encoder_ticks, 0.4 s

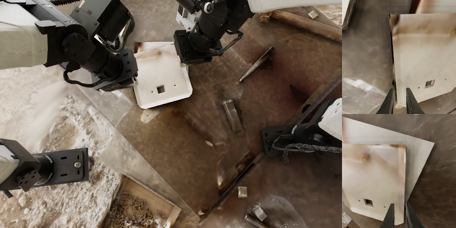R joints 43 101 61 -40 -13 37, 222 -59 41, -2 29 -96, 13 -95 -29, 16. L joints -45 92 50 -37 12 -53, 187 86 37, -1 -28 -96, 12 -95 28, 17. Camera -10 2 516, 21 -1 -98, -12 -99 -1
2543,3195,2744,1597,1903,2466,16,1537,3090,2619,1624,2180,1448,17

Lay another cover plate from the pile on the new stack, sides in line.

2538,3196,2743,1580,1895,2459,16,1545,3087,2621,1640,2167,1445,16
